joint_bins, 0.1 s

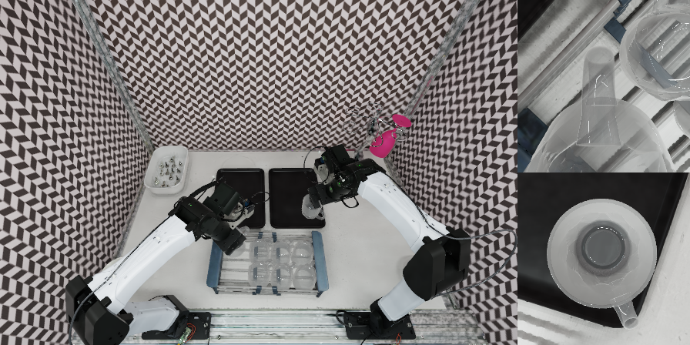R joints 22 94 88 -63 1 3, 348 -166 185, 32 11 -94, 33 -95 0, 91. L joints -38 73 68 -67 2 9, 210 138 184, 21 -23 -95, -73 -69 1, 68. Camera -112 52 887, 63 0 -78, 0 -100 0

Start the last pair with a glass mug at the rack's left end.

128 128 123 136 128 128 255 128 128 126 133 128 127 76
